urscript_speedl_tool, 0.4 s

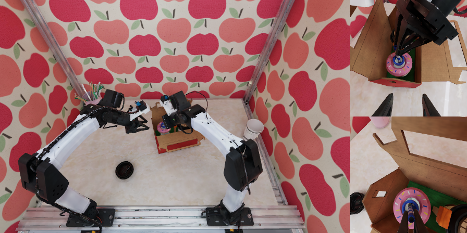R -59 646 519, -52 74 43, 77 19 60, 6. L -148 611 471, 74 64 22, 29 0 -96, 37. Camera 861, -1 76 65, 100 2 0

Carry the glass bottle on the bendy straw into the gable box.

speedl(in_tool([-0.008, 0.007, 0.015, 0.00, 0.00, 0.00]), a=5) # right
rq_move(255) # right
speedl(in_tool([0.000, 0.000, 0.000, 0.00, 0.00, 0.00]), a=5) # left
rq_move(156) # left
